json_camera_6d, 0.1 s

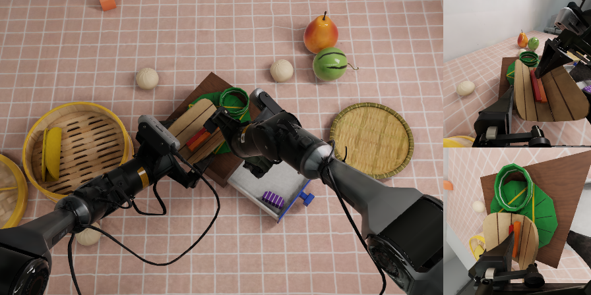R 18 -6 925, -33 8 94, 70 69 18, 99. L -60 -12 902, 64 -43 63, 70 66 -27, 99. Camera 941, -2 -38 -93
{"right": {"position": [0.018, -0.006, 0.925], "rotation": [0.632, -0.723, 0.279, 0.703, 0.686, 0.185], "gripper": 0.099}, "left": {"position": [-0.060, -0.012, 0.902], "rotation": [0.302, -0.619, -0.725, 0.705, 0.657, -0.267], "gripper": 0.099}}

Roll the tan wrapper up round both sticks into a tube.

{"right": {"position": [0.018, -0.003, 0.926], "rotation": [0.629, -0.726, 0.279, 0.713, 0.681, 0.166], "gripper": 0.100}, "left": {"position": [-0.052, -0.018, 0.901], "rotation": [0.290, -0.623, -0.726, 0.708, 0.650, -0.276], "gripper": 0.099}}
